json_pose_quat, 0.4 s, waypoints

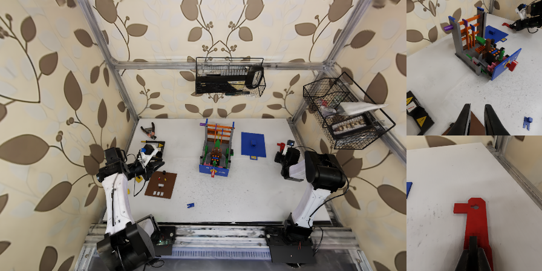R 443 -404 21, 83 -25 -49, -30 -96 -1, 7. L 247 266 242, 56 -71 -43, -78 -62 0, 17. Camera -127 70 889, 63 1 -78, 1 -100 -1
{"right": {"position": [0.443, -0.404, 0.021], "rotation": [0.072, 0.854, -0.131, 0.499], "gripper": 0.007}, "left": {"position": [0.247, 0.266, 0.242], "rotation": [0.231, 0.762, -0.367, 0.481], "gripper": 0.017}}

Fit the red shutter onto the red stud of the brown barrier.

{"right": {"position": [0.441, -0.397, 0.057], "rotation": [0.070, 0.856, -0.125, 0.497], "gripper": 0.000}, "left": {"position": [0.256, 0.259, 0.244], "rotation": [0.271, 0.814, -0.301, 0.417]}}
